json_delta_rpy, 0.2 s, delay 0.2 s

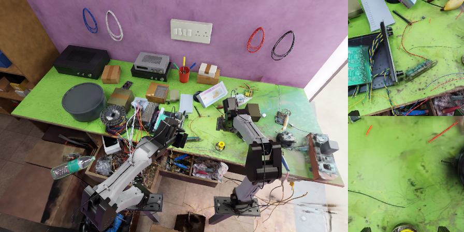R 374 -192 105, 32 -3 -95, -14 -99 -1, 60. L 271 64 220, 66 -33 -68, -43 -90 2, 84. Camera -157 48 983, 56 4 -82, 4 -100 -2

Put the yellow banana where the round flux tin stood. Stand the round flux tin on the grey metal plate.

{"right": {"position": {"x": 28.6, "y": -11.8, "z": 0.7}, "rotation": {"roll": 0.7, "pitch": -0.3, "yaw": -15.5}, "grip": 0.66}, "left": {"position": {"x": -0.8, "y": -50.4, "z": -23.7}, "rotation": {"roll": -2.1, "pitch": -4.2, "yaw": -5.7}, "grip": 0.78}}
